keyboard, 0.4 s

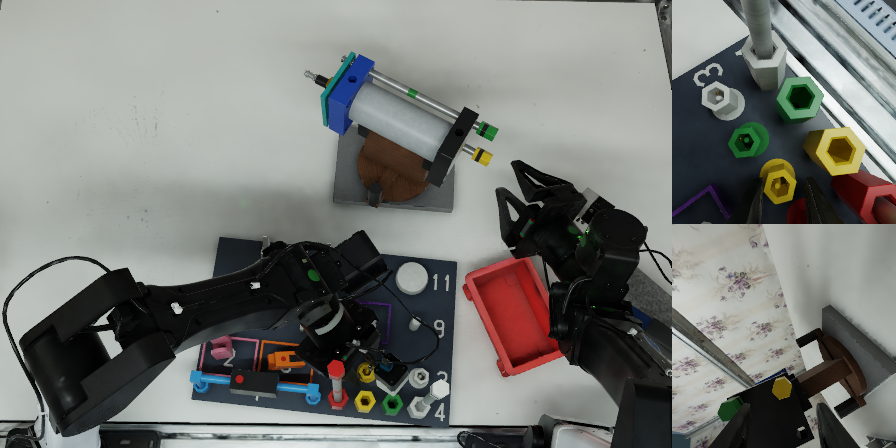R 244 862 375, -40 28 87, -26 88 -40, 44. L 43 962 142, 42 81 -41, -66 -4 -75, 27. Camera 990, 1 94 34, 100 -1 0

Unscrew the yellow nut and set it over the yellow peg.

R> d1 L> d18 r8 w38 i9 l7 x1
